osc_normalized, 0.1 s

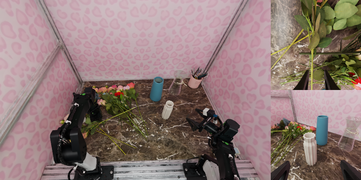R 251 -273 205, 78 61 -9, 62 -79 0, 91. L 291 303 131, 8 -10 -99, 94 33 4, 28. Camera -96 71 876, 63 -1 -77, -3 -100 -1

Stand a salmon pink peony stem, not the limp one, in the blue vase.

[0.000, 0.000, 0.000, 0.000, 0.000, 0.000, -1.00, 0.001, 0.004, 0.001, 0.000, 0.000, 0.000, 0.39]
